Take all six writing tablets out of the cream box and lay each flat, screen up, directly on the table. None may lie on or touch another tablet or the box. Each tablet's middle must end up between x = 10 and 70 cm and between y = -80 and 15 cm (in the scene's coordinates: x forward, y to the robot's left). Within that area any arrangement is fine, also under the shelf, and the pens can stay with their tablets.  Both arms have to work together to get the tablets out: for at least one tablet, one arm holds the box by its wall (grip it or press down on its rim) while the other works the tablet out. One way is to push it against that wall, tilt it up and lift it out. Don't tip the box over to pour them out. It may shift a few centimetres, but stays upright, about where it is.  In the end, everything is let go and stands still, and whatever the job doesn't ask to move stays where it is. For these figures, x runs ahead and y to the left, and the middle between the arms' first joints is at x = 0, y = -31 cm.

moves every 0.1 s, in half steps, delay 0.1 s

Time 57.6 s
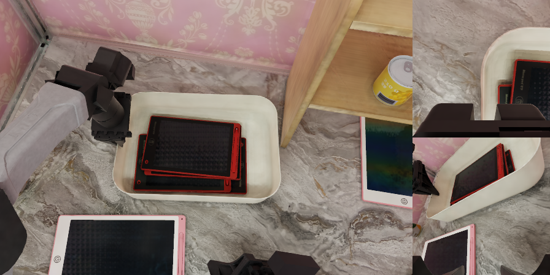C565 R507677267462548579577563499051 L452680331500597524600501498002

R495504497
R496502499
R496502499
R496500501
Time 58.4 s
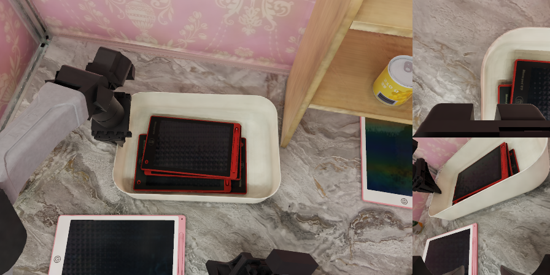C565 R507676266460549578578563500051 L452680331500597524600501498002

hold
R482510503496498491490
R465516509491494483490
R436524514485490472481
R413530513479486465484
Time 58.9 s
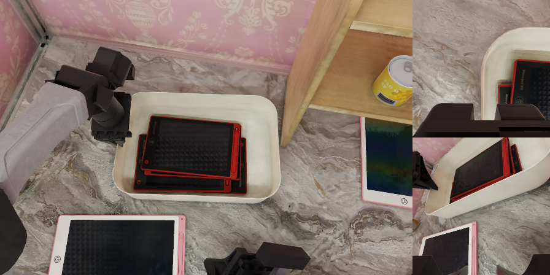C565 R503678267462555574582558499035 L452680331500597524600501498002

R401532515476486462477
R399530517477488464490
R418534516483492473485
R433538513488494480500
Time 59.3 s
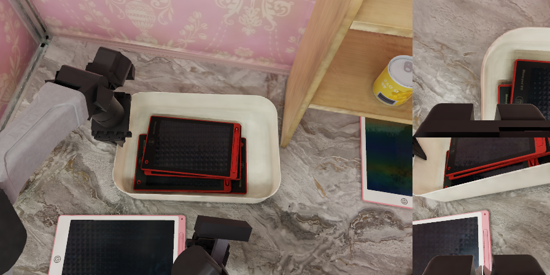C565 R488682270469574559592539499000 L452680331500597524600501498002

R462548503493498487500
R477552498498500490500
R491556494501502494500
R493556495
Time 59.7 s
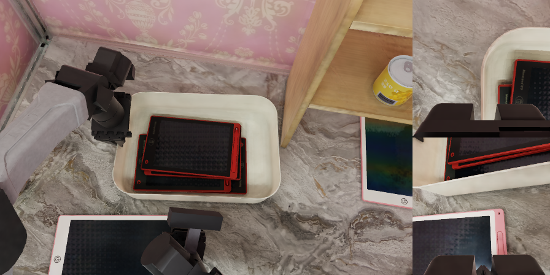C565 R481688271472579555594533500000 L452680331500597524600501498002

R503546493499502496500
R515542485497500493500
R533538481497500493500
R547538481497498493500
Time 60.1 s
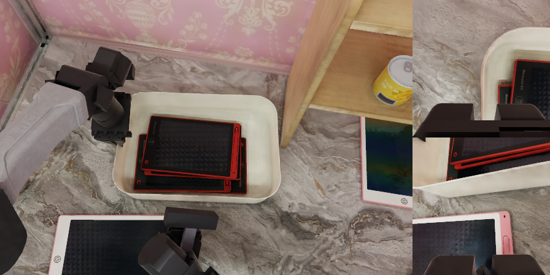C565 R479690272471577557594535501000 L452680331500597524600501498002

R565536477494498491500
R576528481494498491500
R586526481496500491500
R584526482496500491500
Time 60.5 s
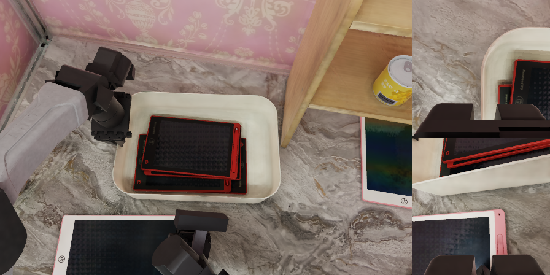C565 R484691272470577557593536501000 L452680331500597524600501498002

R572526482496500491500
R560526482497502493500
R543514482497502493500
R537500481497502493500
